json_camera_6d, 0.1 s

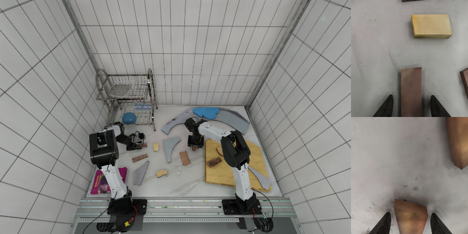R 131 205 972, 0 64 77, 99 11 -9, 47. L -242 197 978, 61 43 66, 16 76 -63, 48. Camera 892, 0 -64 -77
{"right": {"position": [0.131, 0.205, 0.972], "rotation": [0.147, -0.759, 0.634, 0.989, 0.113, -0.094], "gripper": 0.047}, "left": {"position": [-0.242, 0.197, 0.978], "rotation": [0.774, -0.492, -0.398, 0.156, 0.758, -0.633], "gripper": 0.048}}

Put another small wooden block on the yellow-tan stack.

{"right": {"position": [0.131, 0.205, 0.972], "rotation": [0.147, -0.761, 0.632, 0.989, 0.113, -0.094], "gripper": 0.001}, "left": {"position": [-0.243, 0.197, 0.979], "rotation": [0.776, -0.493, -0.393, 0.156, 0.754, -0.638], "gripper": 0.005}}
